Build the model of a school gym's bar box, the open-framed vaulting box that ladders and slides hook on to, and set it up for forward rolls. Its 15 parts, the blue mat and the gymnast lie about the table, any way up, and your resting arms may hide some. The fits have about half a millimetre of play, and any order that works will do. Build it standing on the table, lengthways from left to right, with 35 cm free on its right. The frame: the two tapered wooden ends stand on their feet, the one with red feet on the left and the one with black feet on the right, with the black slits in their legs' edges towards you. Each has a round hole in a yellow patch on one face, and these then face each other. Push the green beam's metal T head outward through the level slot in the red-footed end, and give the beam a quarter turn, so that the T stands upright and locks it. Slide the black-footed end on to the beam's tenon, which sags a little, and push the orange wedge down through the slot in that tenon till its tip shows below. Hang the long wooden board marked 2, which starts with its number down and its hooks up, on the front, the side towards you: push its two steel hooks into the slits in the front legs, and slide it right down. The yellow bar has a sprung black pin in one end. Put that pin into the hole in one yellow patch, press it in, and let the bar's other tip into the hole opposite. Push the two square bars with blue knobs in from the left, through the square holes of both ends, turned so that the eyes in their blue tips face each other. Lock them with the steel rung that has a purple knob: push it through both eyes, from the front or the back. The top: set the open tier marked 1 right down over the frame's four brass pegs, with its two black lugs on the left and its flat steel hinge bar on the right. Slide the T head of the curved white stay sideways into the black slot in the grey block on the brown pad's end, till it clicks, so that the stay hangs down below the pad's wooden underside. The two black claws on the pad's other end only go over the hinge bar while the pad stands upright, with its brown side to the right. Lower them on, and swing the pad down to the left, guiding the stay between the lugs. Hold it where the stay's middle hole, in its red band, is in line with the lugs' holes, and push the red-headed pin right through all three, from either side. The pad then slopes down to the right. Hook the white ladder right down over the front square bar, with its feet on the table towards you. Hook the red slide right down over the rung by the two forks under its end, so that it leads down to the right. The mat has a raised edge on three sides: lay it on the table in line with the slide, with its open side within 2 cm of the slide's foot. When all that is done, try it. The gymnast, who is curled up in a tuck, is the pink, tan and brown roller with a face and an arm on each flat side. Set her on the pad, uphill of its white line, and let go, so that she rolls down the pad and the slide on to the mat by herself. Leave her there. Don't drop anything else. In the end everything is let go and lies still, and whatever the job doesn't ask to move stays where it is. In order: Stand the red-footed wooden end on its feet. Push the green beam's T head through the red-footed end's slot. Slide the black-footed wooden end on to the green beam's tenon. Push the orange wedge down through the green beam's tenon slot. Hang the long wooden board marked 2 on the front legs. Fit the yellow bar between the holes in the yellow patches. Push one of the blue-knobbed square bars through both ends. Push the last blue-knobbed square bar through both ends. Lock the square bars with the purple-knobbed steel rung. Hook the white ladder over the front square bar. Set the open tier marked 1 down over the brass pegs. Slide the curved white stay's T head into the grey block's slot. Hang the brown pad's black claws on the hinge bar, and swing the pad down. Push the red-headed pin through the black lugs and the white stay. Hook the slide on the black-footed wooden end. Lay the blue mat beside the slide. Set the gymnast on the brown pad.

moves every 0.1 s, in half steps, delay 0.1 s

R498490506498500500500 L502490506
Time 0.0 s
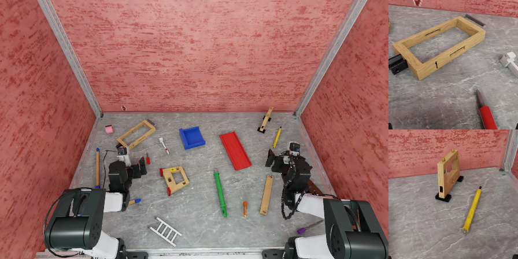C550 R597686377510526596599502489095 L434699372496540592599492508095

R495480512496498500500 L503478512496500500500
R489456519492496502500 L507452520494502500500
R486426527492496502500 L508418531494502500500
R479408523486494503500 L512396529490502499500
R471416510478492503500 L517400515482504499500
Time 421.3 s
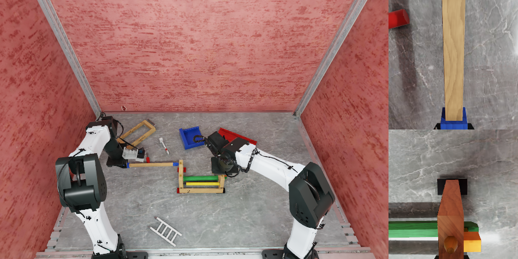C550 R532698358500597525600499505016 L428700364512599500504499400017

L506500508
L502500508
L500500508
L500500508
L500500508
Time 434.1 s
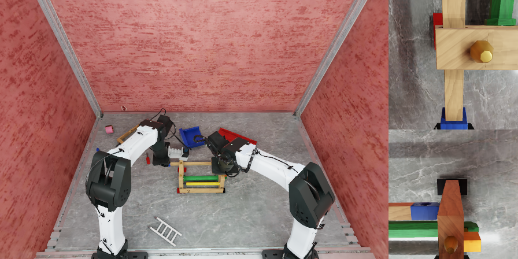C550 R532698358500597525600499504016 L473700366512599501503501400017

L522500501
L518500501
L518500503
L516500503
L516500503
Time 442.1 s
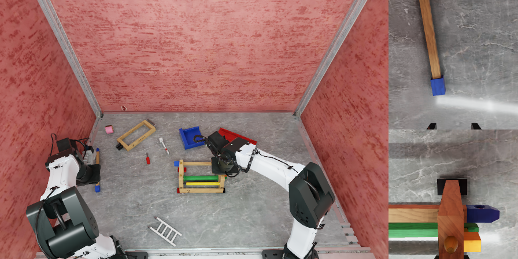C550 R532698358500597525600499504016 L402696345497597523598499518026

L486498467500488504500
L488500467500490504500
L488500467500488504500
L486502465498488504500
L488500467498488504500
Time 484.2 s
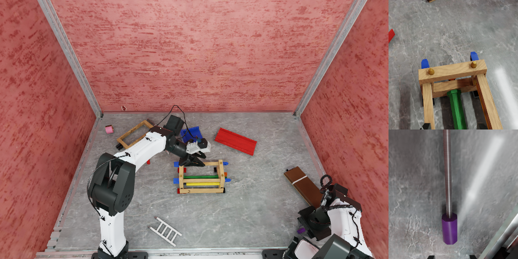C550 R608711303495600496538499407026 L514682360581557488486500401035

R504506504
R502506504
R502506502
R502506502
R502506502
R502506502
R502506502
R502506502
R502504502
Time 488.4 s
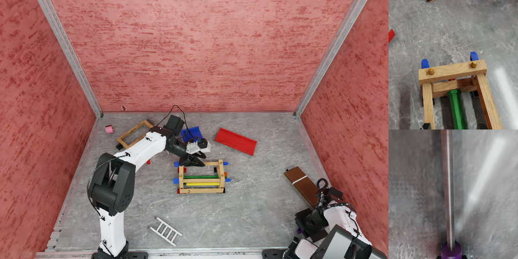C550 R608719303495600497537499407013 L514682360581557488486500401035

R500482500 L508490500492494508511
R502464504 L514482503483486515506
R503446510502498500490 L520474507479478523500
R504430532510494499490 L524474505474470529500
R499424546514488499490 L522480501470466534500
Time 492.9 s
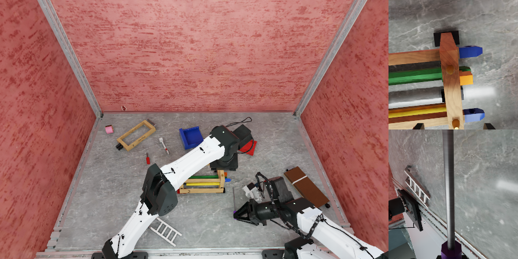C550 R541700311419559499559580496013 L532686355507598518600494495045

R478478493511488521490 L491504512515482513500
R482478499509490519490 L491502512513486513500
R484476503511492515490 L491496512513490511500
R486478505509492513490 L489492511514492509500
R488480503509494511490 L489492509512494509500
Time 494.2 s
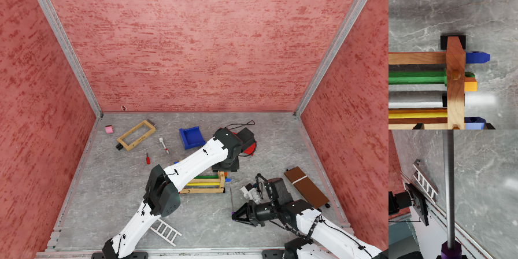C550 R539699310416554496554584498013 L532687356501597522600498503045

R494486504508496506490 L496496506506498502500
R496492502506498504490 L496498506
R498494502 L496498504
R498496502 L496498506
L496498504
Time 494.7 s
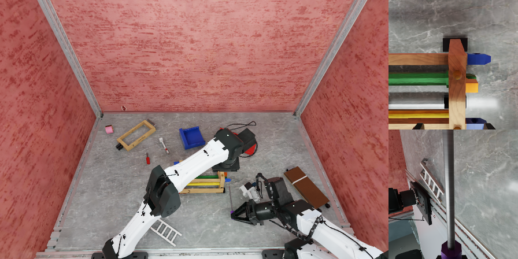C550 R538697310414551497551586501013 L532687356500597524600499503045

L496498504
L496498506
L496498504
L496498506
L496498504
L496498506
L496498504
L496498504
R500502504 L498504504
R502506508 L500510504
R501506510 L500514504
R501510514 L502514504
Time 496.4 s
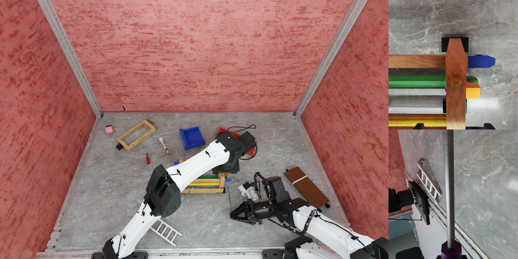C550 R538700311414551495551586501013 L532691356499597523600500503045

R501498522 L500512508
R501492518 L499512510
R499490516 L499508512
R499492516 L497508514
R499492516 L497508514
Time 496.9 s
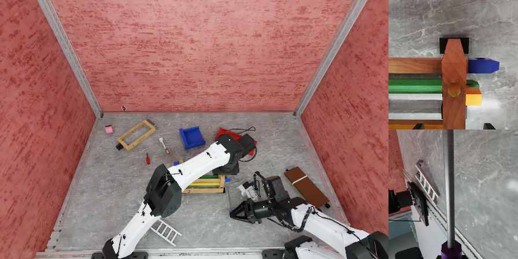C550 R538701312414551495551586501013 L533695356499597523600501503045

R501492514 L497510512
R501492514 L497506512
R501492514 L497508514
R501492514 L495510514
R501492514 L495502514
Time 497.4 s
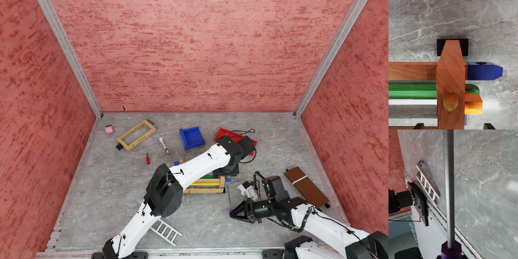C550 R538701313414551495551586502013 L533698356499597523600500503045

R501492514 L495498512
R499494512 L493496512
R500496506 L493494512
L491494510
L491494510
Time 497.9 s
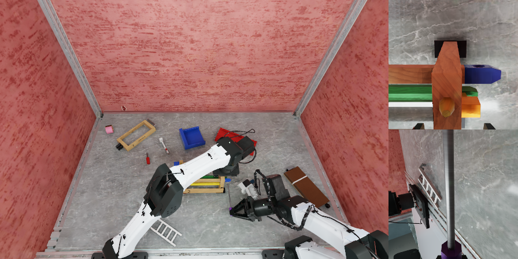C550 R538700314414551496551586503013 L534699357500597524600500503045

L491496510
L491496510
L491496510
L491494510
L491494510
L491492510
L496488508
L498488506
L498488504
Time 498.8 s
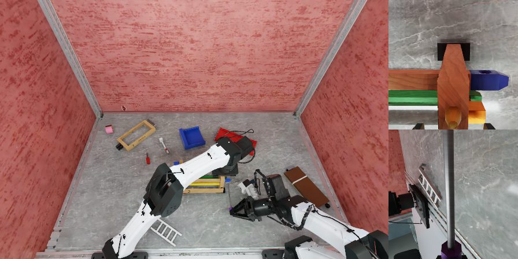C550 R538700314414551496551586503013 L533700357499597524600500503045

L498488504
L498488504
L498488504
L498488504
L498488504
L498486504
L498486504
L498486504
L500486502
L500486502
L500486502
L500486502
L500486502
L500488502
L500488502
L500488502
L500490502
L500490502
L500490502
L500490500
L500490500
L500490500
L500490502
L500490500
L500492500
L500494500
L502496500
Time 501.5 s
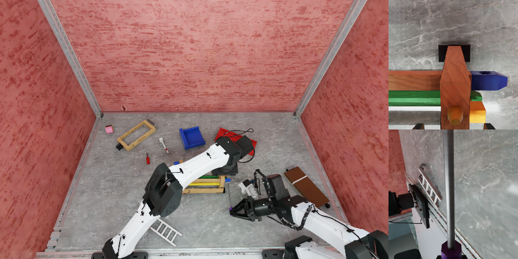C550 R538700314414551496551586503013 L532699358499597525600500503045

L502496502
L502496502
L502496500
L502496500
L502496500
L502496500
L502496502
L502496500
L502496500
L502496500
L502496500
L502496500
L502496502
L502496502
L500496500
L500496502
L502496502
L502496500
L502496500
L502496502
L502496502
L502496502
L502496500
L502496500
L502496502
L502496502
L502496500
L502496500
L502496502
L502496502
L502496500
L502496500
L502496500
L502496500
L502496502
L500496502
L502496500
L502496500502500500460
L502496502502500500460
L502496500502500500475
L500496500500500500485
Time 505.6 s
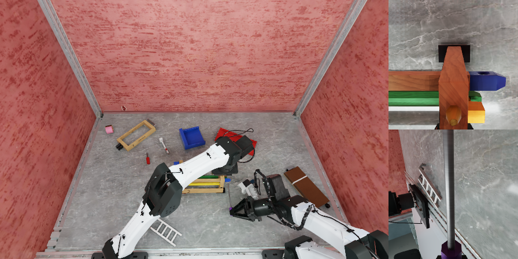C550 R538700314414551496551586503013 L532699358499597525600500503016

L500496500500500500485
L502496500500500500485
hold
L502496500
L502496500
L502496500
L502496500
L502496500
L502496500
L502496500
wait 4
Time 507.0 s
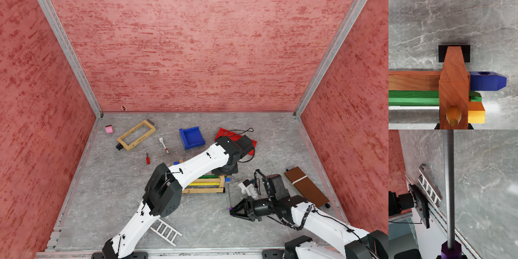C550 R538700314414551496551586503013 L532698358499597525600500503016

hold
R498498500
R496494498498498500490
R496494502
R496494504
R498498502
R500502500
R500502502
R502502504
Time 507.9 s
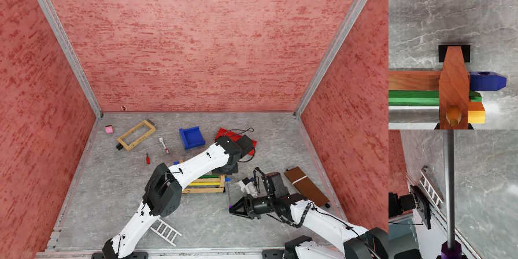C550 R537699316414551496551586503013 L532698358499597525600500503016

hold
hold
R500500494
R500500494
R500500496
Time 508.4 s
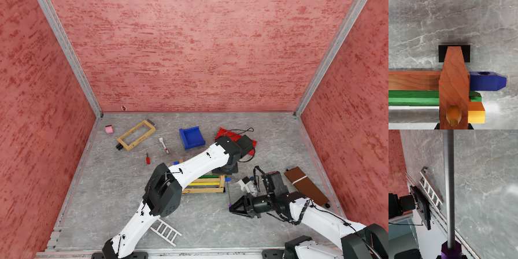C550 R537699317414551496551586503013 L532698358499597525600500503016

hold
hold
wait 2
R500500500
R500500504
R500500506
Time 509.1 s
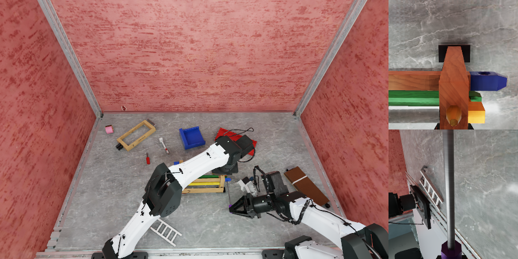C550 R537699316414551495551586502013 L532698358499597525600500503016

R502500508
R502500508
R502500508
R501500510
R501500514
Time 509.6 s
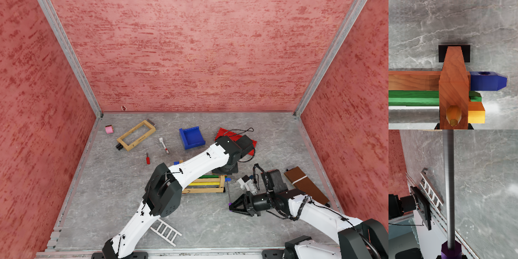C550 R537699318414551495551586502013 L532698358499597525600500503016

R501500516
R499500516
R500500508
hold
hold
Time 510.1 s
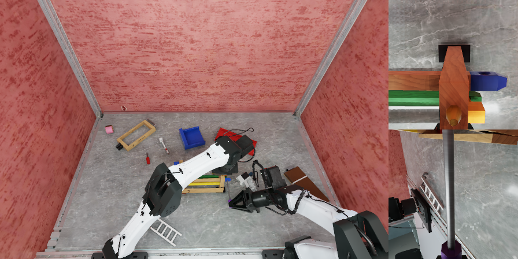C550 R537699321414551495551586502013 L532698358499597525600500503016

hold
R502500504500500504490
R501500510499498510490
R501500512501498510490
R499500516501498510490
R499500518503498512490
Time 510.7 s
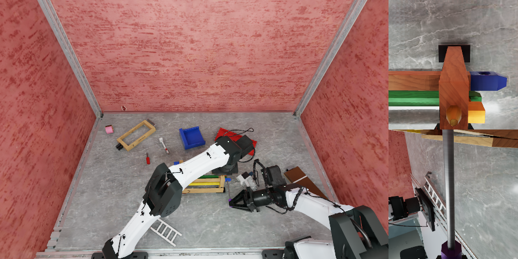C550 R538699322412547494547588501013 L532698358499597525600500503016

R499500518503498510490
R499500518503496512490
R499500516503496512490
R499498514503496510490
R497498514503496512490
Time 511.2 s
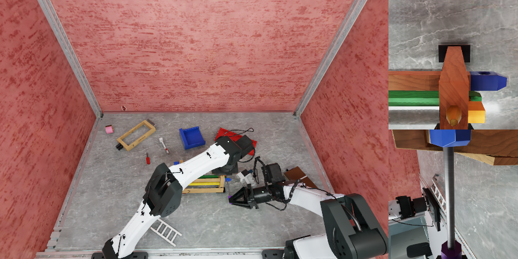C550 R538699326409541493541591502013 L532698358499597525600500503016

R497498514501496512490
R499498514501496512490
R499498514501496512490
R499498512501496514490
R500498508501496512490
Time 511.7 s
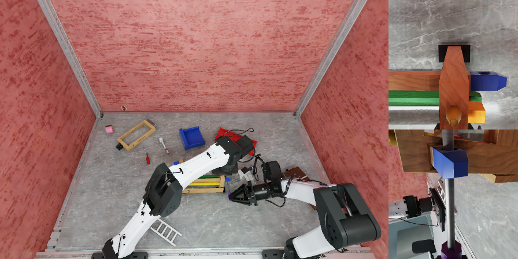C550 R538699329407535491535594502013 L532698358499597525600500503016

R497498510501496514490
R497498512501496514490
R499498510501496512490
R499498510502498508490
R497498510
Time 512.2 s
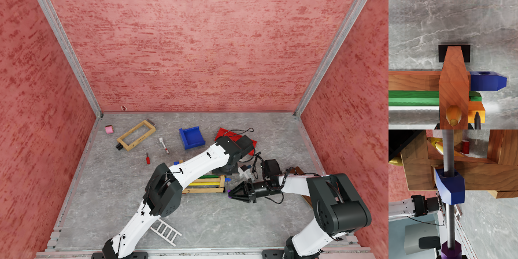C550 R538699332405528490528596503013 L532698358499597525600500503016

R497498510
R497498514
R497498516
R499498516
R499498510
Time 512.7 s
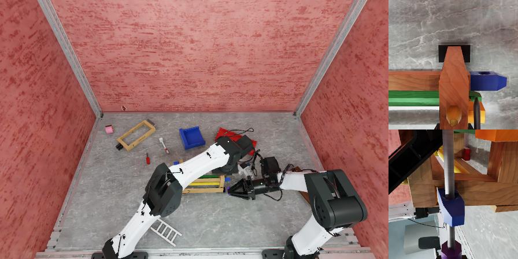C550 R537699335404528490528596504013 L532698358499597525600500503016

hold
hold
R500498496
R500498496
R500498496
R500498496
R500498496
R500498496
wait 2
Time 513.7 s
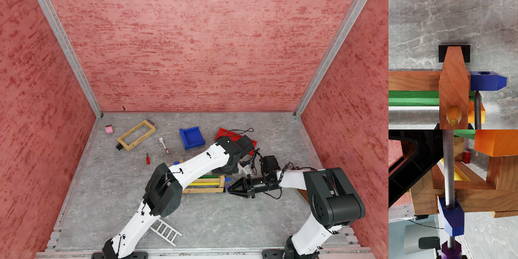C550 R537699336404528490527596504013 L532698358499597525600500503016

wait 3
R498500496500502502490
R496500496500506502490
R496500496500508500490
R496500500502510498490
R498500508502508496490
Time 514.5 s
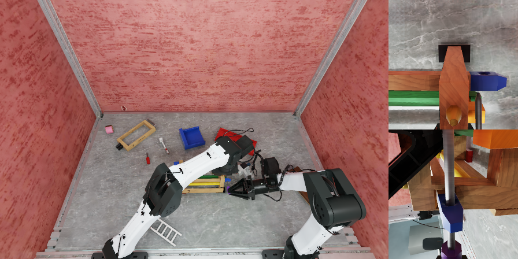C550 R537699335403525491525597502013 L532698358499597525600500503016

R499502512504508494490
R499502512504506494490
R500502508504504494490
R500504506504504494490
R500504506504502494490
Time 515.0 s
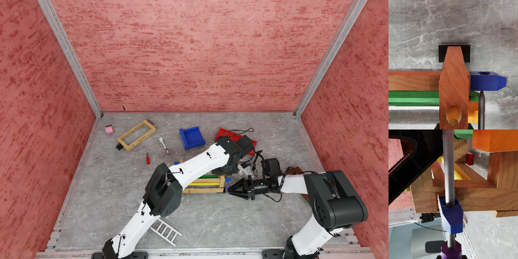C550 R537698336403524493524597500013 L532698358499597525600500503016

R498504506506502494490
R498502504506502494490
R498504504506502494490
R500504506506504494490
R500504506506504494490
R500504504506502494490
R498504504504502494490
R498504504504502494490
R498504504504502494490
R500504504504502494490
R500504504504502494490
R500502506504504494490
R500502506504502494490
R500504504504502494490
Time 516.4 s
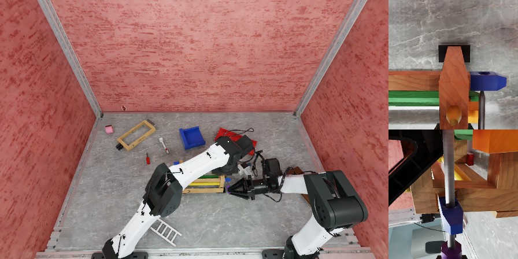C550 R537698336403524493524597500013 L532698358499597525600500503016

R500504504506502494490
R500504504506502494490
R500504504506502494490
R500504506506504494490
R500504504506502494490
R502504506504504494490
R502502504504502494490
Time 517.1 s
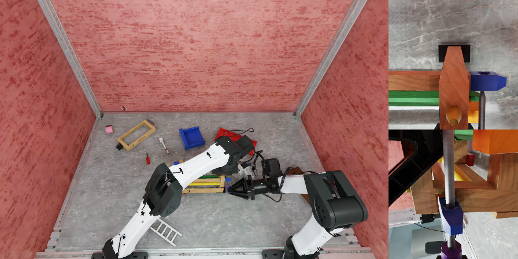C550 R537699336403524493524597501013 L532698358499597525600500503016

R500502504504502494490
R500502504504502494490
R500502504504502494490
R502502506504504494490
R500502506504504494490
R500502504504502494490
R500502504504502494490
R500502504504502494490
R500504504504502494490
R500502504504502496490
R500502504504502496490
R500502504504502496490
R500502504504502496490
R500502504504502496490
hold
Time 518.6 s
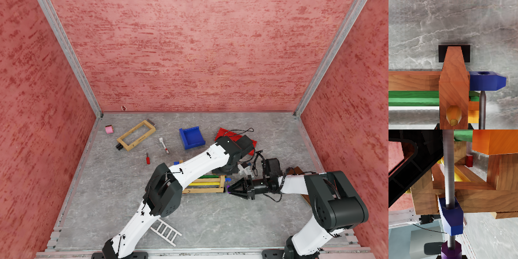C550 R537699336403525494525597501013 L533698358499597525600500503016

hold
hold
hold
hold
hold
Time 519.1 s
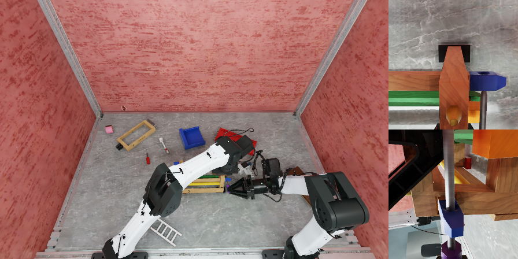C550 R537699337404526495526596502013 L533698358499597525600500503016

hold
R502500502
R502500504
R502500508
R499500510
R499500512
R499500516502498500490
R499498520
R499498524
R499500524
R499500524
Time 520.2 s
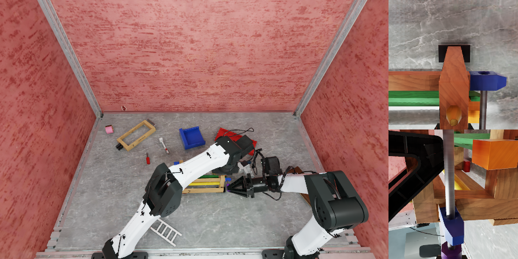C550 R537699338404528495527596503013 L533698358499597526600500503016

R499500524
R501498524
R501498518
R501500512
R502500508
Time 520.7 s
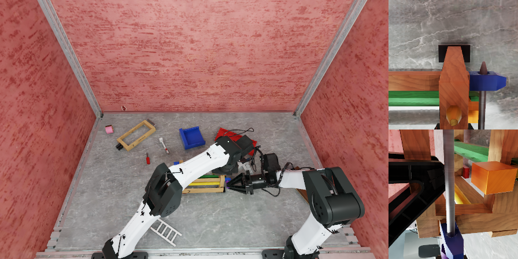C550 R537699341404528495528596503013 L532698358499597526600500503016

R502500508
R502500508
R502500508
R502500508
R502498504
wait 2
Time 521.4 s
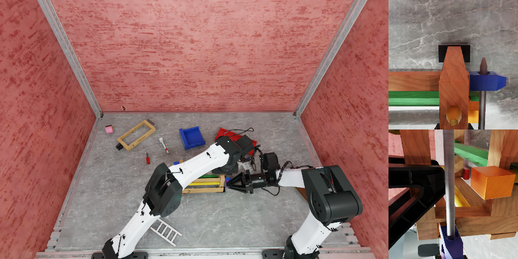C550 R537699342404527494527596504013 L532698358499597526600500503016

hold
R500498502498500502527 L500504502500498498514
R500498500498500502527 L500508504500498498509
R500498500498500502522 L502510504500498500508
R498502496 L506512506
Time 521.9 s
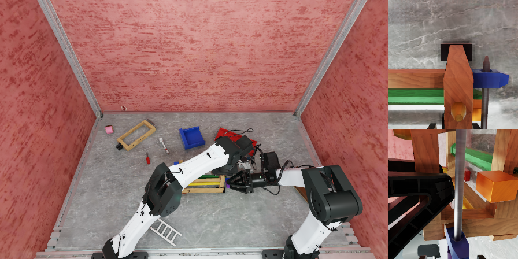C550 R537698343404527495527596505039 L532698358498597525600501503026

R498502494 L506512508
R498502494 L508512508
R504502494 L506508506
R508502494 L508504504
R520500493 L508490502
R531500490492498498500 L508476498
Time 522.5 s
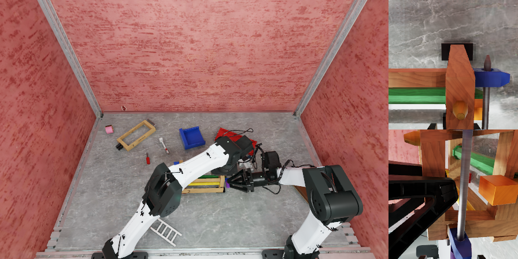C550 R538698344404527496526596507039 L532698358498597525600501503026

R541492486490498497500 L504458498
R543486478488496499500 L498452498500496498500
R532464470490494497500 L473450513500494498500
R518444461490490495500 L454450528500492498500
R498428456492486494500 L436460539500490498500
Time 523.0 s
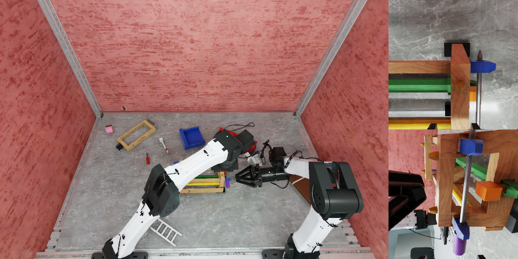C550 R546694348404528498528596511039 L530689358499597526600500504026

R487418453495484488500 L427466550500490496500
R479416451497482484500 L427470552500492496500
R482446455493486484500 L456488534
R477458451489484479500 L458494528498498498500
R475466447487482475500 L453496525498498498500
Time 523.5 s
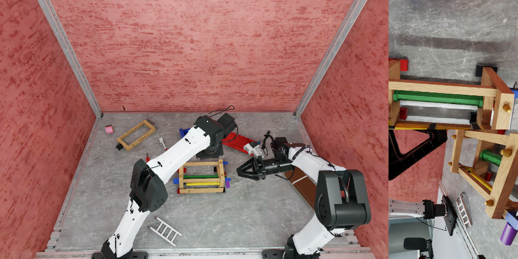C550 R544678346405531492529594519039 L515680367498596527599499513026

R467454446490478471500 L440490531498498496500
R477462453491484475500 L454488534502498494500
R479472453489484473500 L452484535504496494500
R479482451488484469500 L452488533504498494500
R469480448490480465500 L442488535502496494500
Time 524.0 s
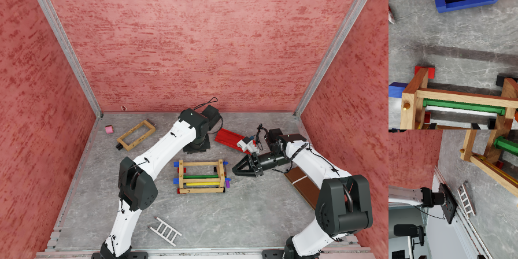C550 R538670342410540483536590525039 L503676370496596527599499516026

R478488457490486469500 L458492532502498494500
R482496457488486467500 L452490531504496494500
R482502459488486465500 L451492525504498494500
R472498456490482461500 L439490525504498494500
R482508463490488467500 L454490528504498492500
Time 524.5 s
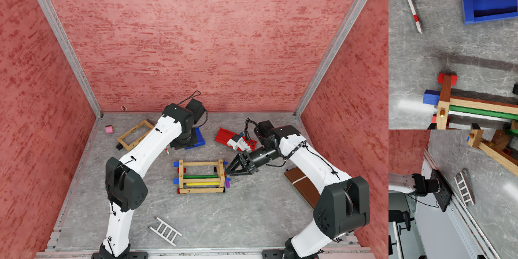C550 R532665338417551475543585531039 L491673373496596527598499520026

R484518467488490465500 L450488527506496492500
R484524469488490461500 L451492523504498494500
R474522469492486460500 L437492521504498494500
R482520471492490466500 L453492523506498494500
R486524471494490464500 L449492519506498494500
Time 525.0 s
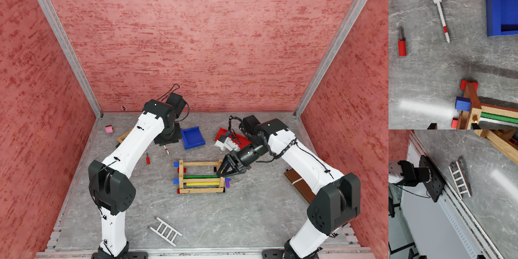C550 R525663334428562468549578539039 L477669375495596528597497524026

R483528473496490460500 L449492517506498494500
R472528470498486458500 L437492515506496496500
R481528473498492464500 L451494519506496496500
R485530475500494464500 L449492515508498496500
R483534475502494462500 L447494511508498496500
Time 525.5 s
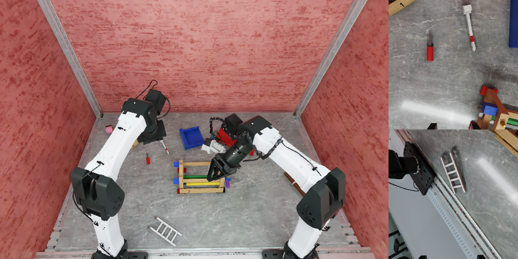C550 R517665331442573463555568547039 L462664374494595530595497530026

R469534474506490460500 L432494506508496496500
R479532477504492464500 L447494513508496496500
R481536477506494464500 L449494511508498496500
R479538477508494462500 L448496507508500496500
R467540474512490461500 L436498500508498496500
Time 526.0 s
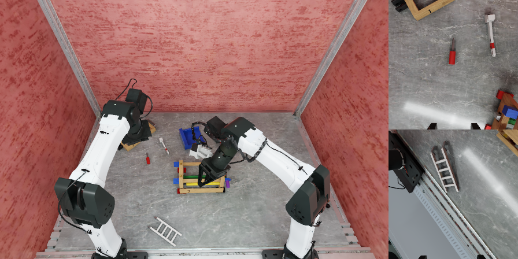C550 R509668328455581463559558556039 L448661371492595531594496534026

R477536475508494466500 L448496507508496496500
R481540475510496464500 L452494505510498499500
R479544475514496463500 L450498501510498499500
R465546476520494463500 L434500492510496499500
R475542475516494469500 L446498501510496499500
